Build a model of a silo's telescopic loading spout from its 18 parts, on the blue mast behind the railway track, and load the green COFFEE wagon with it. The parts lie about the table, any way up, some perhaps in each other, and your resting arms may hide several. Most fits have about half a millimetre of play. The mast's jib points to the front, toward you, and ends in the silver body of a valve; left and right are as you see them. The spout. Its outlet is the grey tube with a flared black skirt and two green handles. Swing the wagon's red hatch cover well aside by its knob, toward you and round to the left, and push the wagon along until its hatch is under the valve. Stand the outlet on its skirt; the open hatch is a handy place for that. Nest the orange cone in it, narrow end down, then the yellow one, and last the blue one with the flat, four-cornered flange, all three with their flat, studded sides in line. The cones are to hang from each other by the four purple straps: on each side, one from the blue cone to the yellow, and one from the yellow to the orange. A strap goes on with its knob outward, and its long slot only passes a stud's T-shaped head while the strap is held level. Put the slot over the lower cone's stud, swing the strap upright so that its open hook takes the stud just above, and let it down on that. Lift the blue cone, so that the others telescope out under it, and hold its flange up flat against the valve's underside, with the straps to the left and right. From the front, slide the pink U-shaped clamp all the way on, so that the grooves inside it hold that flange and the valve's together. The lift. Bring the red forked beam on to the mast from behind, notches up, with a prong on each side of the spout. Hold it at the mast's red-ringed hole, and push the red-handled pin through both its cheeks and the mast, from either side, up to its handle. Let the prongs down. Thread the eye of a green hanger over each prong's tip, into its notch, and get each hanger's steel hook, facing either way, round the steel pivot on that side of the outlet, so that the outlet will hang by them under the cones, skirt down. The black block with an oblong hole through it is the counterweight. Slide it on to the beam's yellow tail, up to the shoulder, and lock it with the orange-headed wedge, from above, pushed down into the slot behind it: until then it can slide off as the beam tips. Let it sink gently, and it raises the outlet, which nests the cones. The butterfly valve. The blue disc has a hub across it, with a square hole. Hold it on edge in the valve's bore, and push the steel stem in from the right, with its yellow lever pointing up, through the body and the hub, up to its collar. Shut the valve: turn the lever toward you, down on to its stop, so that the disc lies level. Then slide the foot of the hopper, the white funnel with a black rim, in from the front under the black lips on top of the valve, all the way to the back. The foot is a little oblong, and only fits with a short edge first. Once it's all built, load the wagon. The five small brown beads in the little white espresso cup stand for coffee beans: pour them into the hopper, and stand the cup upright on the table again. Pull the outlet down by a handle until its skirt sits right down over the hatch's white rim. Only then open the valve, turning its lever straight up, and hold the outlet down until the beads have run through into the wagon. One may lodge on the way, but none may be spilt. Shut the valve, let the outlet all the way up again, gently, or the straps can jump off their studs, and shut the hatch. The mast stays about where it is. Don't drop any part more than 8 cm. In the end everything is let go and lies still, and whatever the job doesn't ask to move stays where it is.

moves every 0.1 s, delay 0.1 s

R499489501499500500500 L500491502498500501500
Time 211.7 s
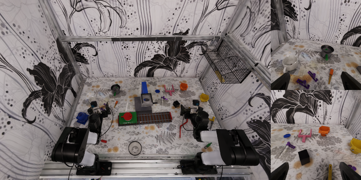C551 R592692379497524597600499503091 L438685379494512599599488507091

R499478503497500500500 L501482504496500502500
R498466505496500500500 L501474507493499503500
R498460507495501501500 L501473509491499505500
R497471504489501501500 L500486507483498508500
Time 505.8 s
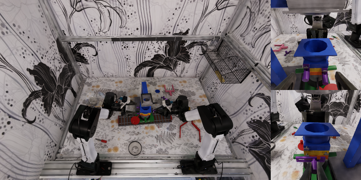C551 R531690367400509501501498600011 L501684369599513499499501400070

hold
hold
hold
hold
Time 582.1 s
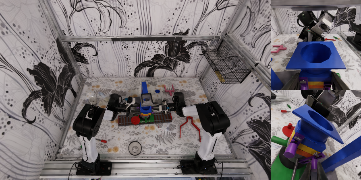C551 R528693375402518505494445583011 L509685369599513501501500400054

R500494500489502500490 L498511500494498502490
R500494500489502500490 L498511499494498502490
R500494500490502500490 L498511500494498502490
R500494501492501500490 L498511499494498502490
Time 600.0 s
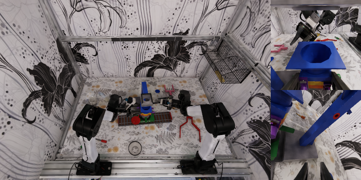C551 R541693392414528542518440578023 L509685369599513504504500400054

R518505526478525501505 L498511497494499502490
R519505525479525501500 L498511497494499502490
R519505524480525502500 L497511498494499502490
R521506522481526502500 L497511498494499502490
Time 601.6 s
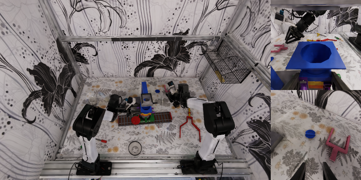C551 R564701412468561572589493545031 L509685369599513504504500400054

R528525511490529503500 L497511498494499502490
R521521508493523502500 L498511498494499502490
R517520509495519501500 L498511497494499502490
R513517511496515500500 L498511497494499502490
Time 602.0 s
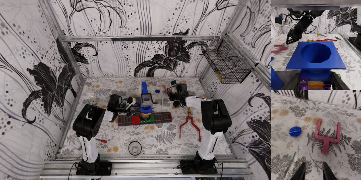C551 R570706415483567572597500524031 L509685369599513504504500400054

R512516513498513500500 L497511498494499502490
R510515511498511500500 L497511498494499502490
R509515508498509500500 L497511498494499502490
R508514508498508499500 L498511497494499502490
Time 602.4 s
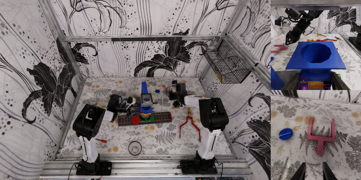C551 R573709417489569572599501514031 L509685369599513504504500400054

R507513508499508499500 L498511498494499502490
R507513508499508499500 L498511497494499502490
R506513507499507499500 L497511498494499502490
R505511505499505499500 L497511498494499502490
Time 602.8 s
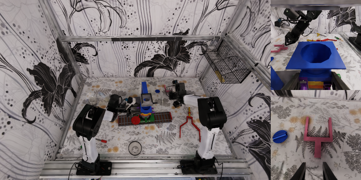C551 R574710419493570571600502508031 L509685369599513504504500400054

R504509503499504499500 L497511498494499502490
R503507502499503499500 L498511497494499502490
R503507503500503499500 L498511497494499502490
R502507503 L498511498494499502490
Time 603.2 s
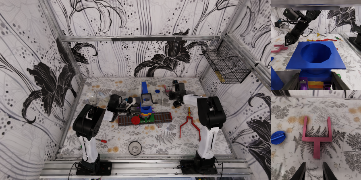C551 R574711420494570571600502506031 L509685369599513504504500400054

R502506502 L497511498494499502490
R501503502 L497511498494499502490
R501499503 L497511498494499502490
R500498503 L498511497494499502490
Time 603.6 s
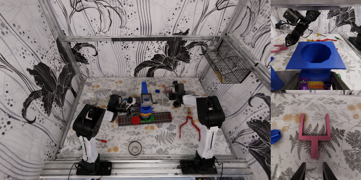C551 R576713420496571570600501504031 L509685369599513504504500400054

R500498502 L498511497494499502490
L498511497494499502490
L497511498494499502490
L497511498494499502490
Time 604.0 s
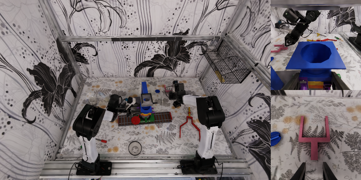C551 R576713420497570571600501504031 L509685369599513504504500400054

L497511498494499502490
R499507506 L498511498494499502490
R499511510 L498511497494499502490
R499514513 L498511498494499502490
R499512511 L497511498494499502490
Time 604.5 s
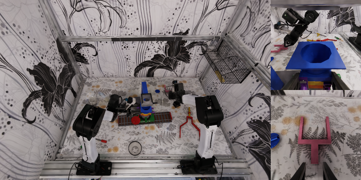C551 R575715422497570571600501504031 L509685369599513504504500400054

R499506508 L497511498494499502490
R499503507 L498511498494499502490
R500502507 L498511497494499502490
R500504508 L498511497494499502490
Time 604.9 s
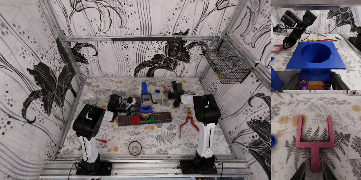C551 R575718425497570571600501504031 L509685369599513504504500400054

R500506507 L497511498494499502490
R500507506 L497511498494499502490
R501506505 L497511498494499502490
R501503504 L498511498494499502490
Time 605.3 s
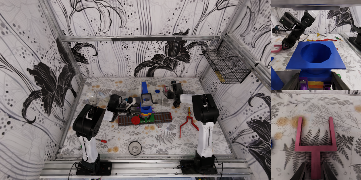C551 R575720427497570571600501504031 L509685369599513504504500400054

R501501502 L498511497494499502490
R501499501 L498511497494499502490
L497511498494499502490
L497511498494499502490
L497511498494499502490
L498511497494499502490
L498511497494499502490
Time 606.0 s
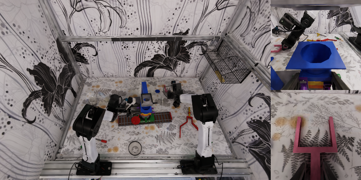C551 R575721427497570571600501503031 L509685369599513504504500400054

L498511497494499502490
L497511498494499502490
L497511498494499502490
L497511498494499502490
L498511497494499502490
R500500500499500499468 L498511498494499502490
R500500500499500499468 L498511498494499502490
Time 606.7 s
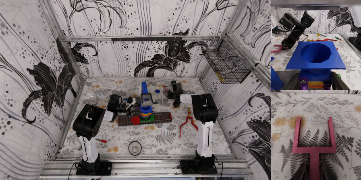C551 R575720428497570571600501503023 L509685369599513504504500400054

R500500500499500500486 L497511498494499502490
R500503498499500500485 L497511498494499502490
R500503498498500500485 L497511498494499502490
R500495498 L498511497494499502490
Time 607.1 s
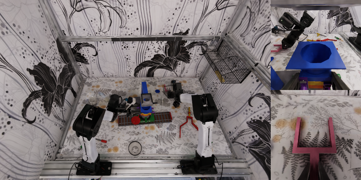C551 R575720428497570572600501504015 L509685369599513504504500400054

R500486498 L498511497494499502490
R500471499 L498511498494499502490
R500457499 L497511498494499502490
R500459499 L497511498494499502490
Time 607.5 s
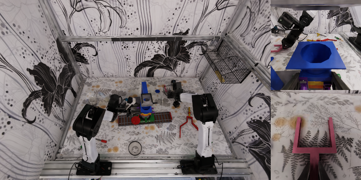C551 R575719427497572569600500504015 L509685369599513504504500400054

R499462501504500500490 L497511498494499502490
R499472501504500501490 L498511497494499502490
R499480500 L498511497494499502490
R500482500 L498511498494499502490
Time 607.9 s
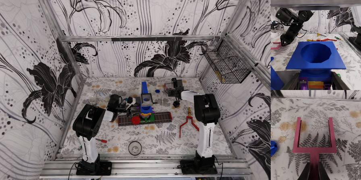C551 R575714427497572569600500504015 L509685369599513504504500400054

R499481501503500500490 L497511498494499502490
R499481502504500500490 L497511498494499502490
R499484502503500500490 L497511498494499502490
R500491502 L498511498494499502490
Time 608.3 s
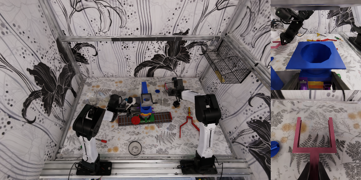C551 R575711427497571570600500504015 L509685369599513504504500400054

L498511497494499502490
R500503500 L498511498494499502490
R499503500 L497511498494499502490
R500502500 L497511498494499502490
R500502500 L498511498494499502490
R500502500 L498511497494499502490
R500502500 L498511497494499502490
R500502500 L497511498494499502490
R500502500 L497511498494499502490
R500502500 L497511498494499502490
R487483498498500501490 L498511497494499502490
R475464496496500501490 L498511497494499502490
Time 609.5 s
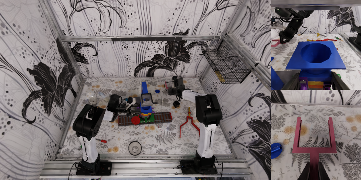C551 R575709428497571570600500504015 L509685369599513504504500400054

R464448492494500502490 L498511498494499502490
R457439485492501502490 L497511498494499502490
R459440474490502501490 L497511498494499502490
R465447465487504500490 L497511498494499502490
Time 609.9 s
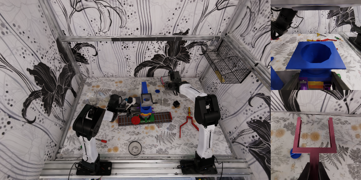C551 R563693429493572569600503507015 L509685369599513504504500400054

R471456455485505498490 L498511497494499502490
R474462450484505497490 L498511497494499502490
R477464443484505496490 L498511498494499502490
R480463440485505495490 L497511498494499502490
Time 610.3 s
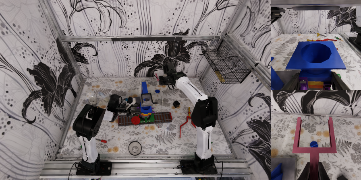C551 R549675420492578562600504507015 L509685369599513504504500400054

R484465435486506494490 L497511498494499502490
R487466433487506494490 L497511498494499502490
R493474436488506494490 L498511497494499502490
R497478442490506494490 L498511497494499502490
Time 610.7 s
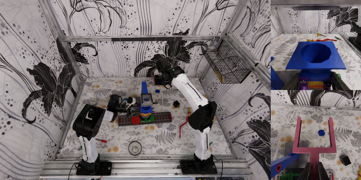C551 R539661404494583555600503507015 L509685369599513504504500400054

R501481447491506493490 L498511498494499502490
R505487462494505494490 L497511498494499502490
R494479467500505498490 L497511498494499502490
R484473468504505502490 L497511498494499502490
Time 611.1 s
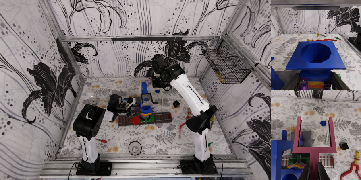C551 R536653391496586550600501506015 L509685369599513504504500400054

R470461465509505507490 L498511498494499502490
R463456463512504510490 L498511497494499502490
R469466464510505509490 L498511497494499502490
R478475466508506508490 L497511498494499502490
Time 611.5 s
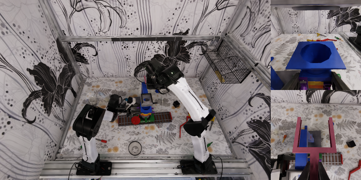C551 R523642381488581558599509508015 L509685369599513504504500400054

R483479468506507507490 L497511498494499502490
R493486480505507505490 L497511498494499502490
R491491478504507504490 L498511497494499502490
R491494474503507503490 L498511497494499502490
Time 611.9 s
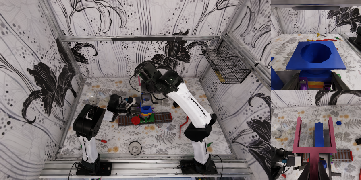C551 R515636371482577562598517508015 L509685369599513504504500400054

R485493466503506504490 L498511498494499502490
R490496474502505502490 L497511498494499502490
R497502473501505500490 L497511498494499502490
R501506471501506499490 L497511498494499502490
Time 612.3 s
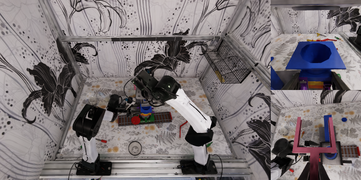C551 R508634361479575563597521508015 L509685369599513504504500400054

R500508464501506499490 L498511497494499502490
R497503472503504500490 L498511497494499502490
R500507474503505499490 L498511498494499502490
R504513475503506497490 L497511498494499502490
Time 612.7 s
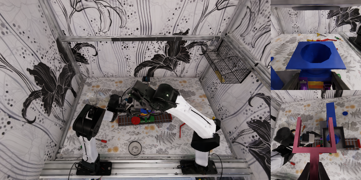C551 R506637349479576562598521508015 L509685369599513504504500400054

R507518469503506495490 L497511498494499502490
R505512476503504497490 L497511498494499502490
R510514478504505496490 L498511497494499502490
R516517479505505494490 L498511497494499502490
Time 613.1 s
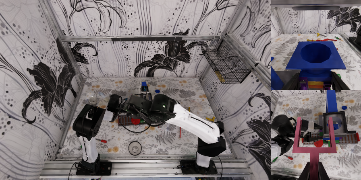C551 R505642339482577561598517508015 L509685369599513504504500400054

R520523474505504491490 L498511498494499502490
R515516480505503493490 L497511498494499502490
R519517485506504493490 L497511498494499502490
R525519489507504491490 L497511498494499502490
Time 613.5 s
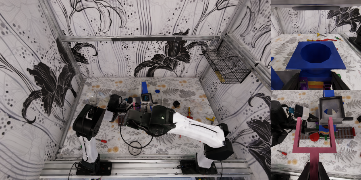C551 R508648331487578562599511508015 L509685369599513504504500400054

R528522486507503489490 L498511497494499502490
R525517488507502491490 L498511497494499502490
R519510494507502494490 L498511498494499502490
R516510501508502496490 L497511498494499502490
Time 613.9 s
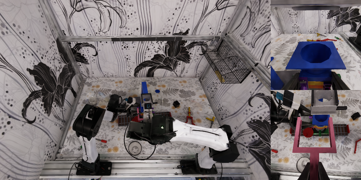C551 R514655325492577563600503508015 L509685369599513504504500400054

R514510505509502497490 L497511498494499502490
R513511506509501498490 L497511498494499502490
R510509506508500499490 L498511497494499502490
R509508505508500499490 L498511497494499502490
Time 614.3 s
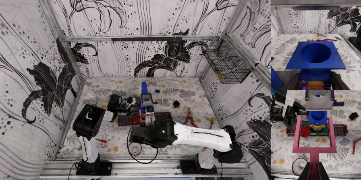C551 R517658325493575566600502508015 L509685369599513504504500400054

R508507505508500498490 L498511497494499502490
R509508505508500497490 L497511498494499502490
R509508505507499497490 L497511498494499502490
R509506504507499497490 L497511498494499502490
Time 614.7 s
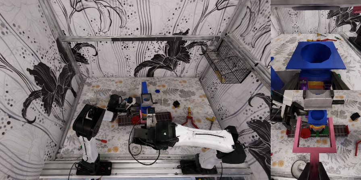C551 R517661326492573567600504508015 L509685369599513504504500400054

R508502504506500497490 L498511497494499502490
R507500504506500497490 L498511497494499502490
R507501503505500496490 L498511497494499502490
R508501503505500495490 L497511498494499502490
